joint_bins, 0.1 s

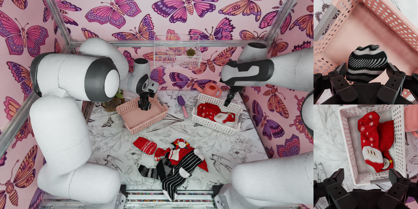R joints -2 -11 -1 -143 -1 132 -104, 446 -331 233, 0 0 -100, 83 -56 0, 83. L joints -10 18 -7 -128 4 145 43, 522 145 105, 0 1 -100, -95 30 1, 75. Camera -136 61 890, 64 1 -77, 1 -100 0

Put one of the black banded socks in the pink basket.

128 128 128 128 128 128 128 249 127 134 129 128 129 134 127 107
